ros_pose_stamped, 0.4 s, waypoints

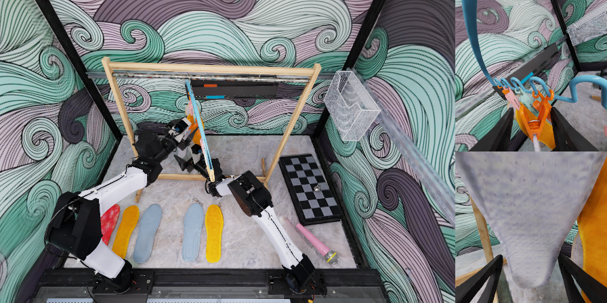R 494 142 157, 59 77 25, 80 -60 -1, 79. L 467 80 345, 80 -59 9, -46 -72 -52, 54. Camera -129 -61 880, 65 0 -76, 0 -100 0
right_pose: {position: {x: 0.4937, y: 0.1423, z: 0.1574}, orientation: {x: -0.550, y: -0.268, z: -0.707, w: 0.356}}
right_gripper: {position: 0.0792}
left_pose: {position: {x: 0.4667, y: 0.0801, z: 0.3450}, orientation: {x: 0.559, y: -0.374, z: 0.739, w: 0.030}}
left_gripper: {position: 0.0538}

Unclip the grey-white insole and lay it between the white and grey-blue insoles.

right_pose: {position: {x: 0.4942, y: 0.1420, z: 0.1615}, orientation: {x: -0.545, y: -0.264, z: -0.711, w: 0.356}}
right_gripper: {position: 0.0790}
left_pose: {position: {x: 0.4679, y: 0.0792, z: 0.3430}, orientation: {x: 0.562, y: -0.375, z: 0.737, w: 0.031}}
left_gripper: {position: 0.0536}
